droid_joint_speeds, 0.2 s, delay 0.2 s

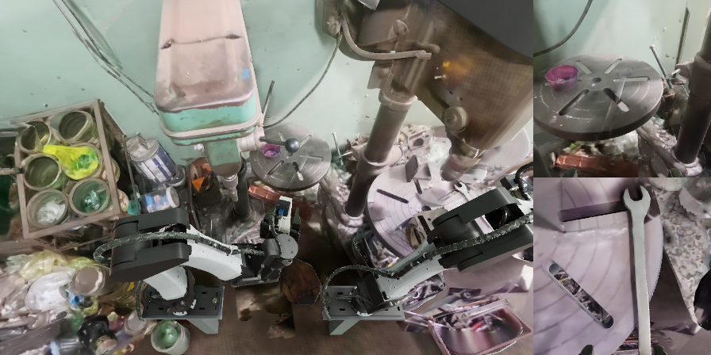R joints -77 106 90 -64 -34 -92, 177 -589 101, 58 -1 -81, 25 -95 19, 33. L joints -78 88 24 43 -60 -18, 210 -44 84, 95 -27 -18, -28 -96 -1, 50. Camera -184 -11 817, 56 3 -83, 1 -100 -3

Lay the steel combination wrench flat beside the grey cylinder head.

[-0.14, -0.35, -0.18, -0.25, 0.09, -0.21, 0.64, 0.00, 0.00, 0.00, 0.00, 0.00, 0.00, 0.46]
